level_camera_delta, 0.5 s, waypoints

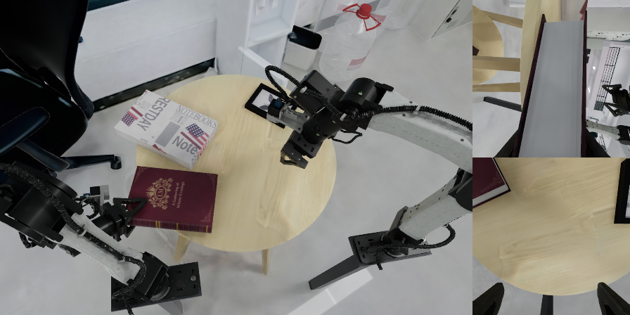R 198 692 421, -27 95 15, 50 1 87, 94. L -180 848 307, 73 28 62, 18 -96 23, 51. Camera 879, 7 87 48, 100 -8 0

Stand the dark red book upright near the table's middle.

R564471528504522502500 L498488503500503508455
